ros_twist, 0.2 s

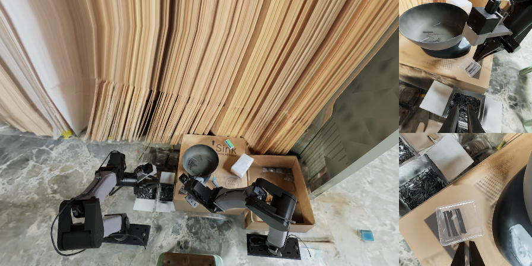R 206 48 205, 46 42 -78, 77 -62 12, 7. L 204 202 289, 22 -81 -54, -95 -31 7, 12. Camera -147 -9 1189, 57 4 -82, 8 -100 1

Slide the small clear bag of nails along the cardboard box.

right_twist: {linear: {x: -0.008, y: 0.030, z: -0.001}, angular: {x: -0.01, y: 0.01, z: 0.00}}
right_gripper: {position: 0.006}
left_twist: {linear: {x: 0.000, y: 0.000, z: 0.000}, angular: {x: 0.00, y: 0.00, z: 0.00}}
left_gripper: {position: 0.012}
